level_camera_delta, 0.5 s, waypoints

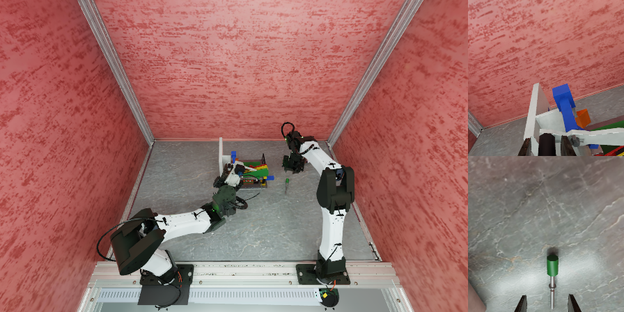R 298 807 576, 4 99 13, 96 0 -28, 34. L -16 623 465, -1 -3 100, 91 42 2, 24. Camera 892, 1 77 64, 100 -1 0

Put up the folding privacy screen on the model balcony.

R501499489493499503501 L500502471500498500501
